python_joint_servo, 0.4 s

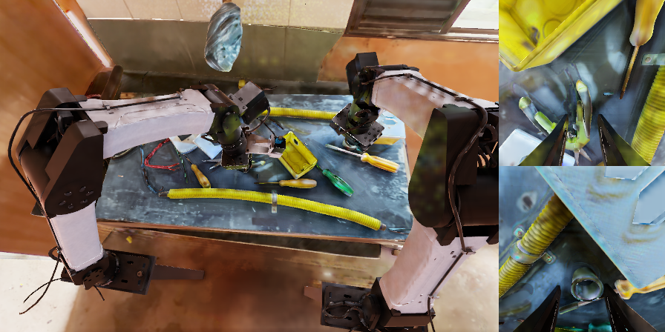R joints 9 118 83 -51 6 49, 398 -253 28, 11 -9 -99, -65 -76 0, 61. L joints -40 120 86 -49 7 44, 304 17 21, 1 -16 -99, -100 -9 1, 43. Camera 30 -72 638, 39 11 -91, 14 -99 -6
right.servo_j([0.157, 2.052, 1.455, -0.884, 0.107, 0.856])
right.gripper.move(0.061)
left.servo_j([-0.701, 2.092, 1.492, -0.859, 0.120, 0.767])
left.gripper.move(0.043)

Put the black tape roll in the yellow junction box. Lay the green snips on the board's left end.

right.servo_j([0.143, 2.051, 1.427, -0.863, 0.098, 0.843])
left.servo_j([-0.701, 2.092, 1.468, -0.842, 0.121, 0.766])
left.gripper.move(0.042)
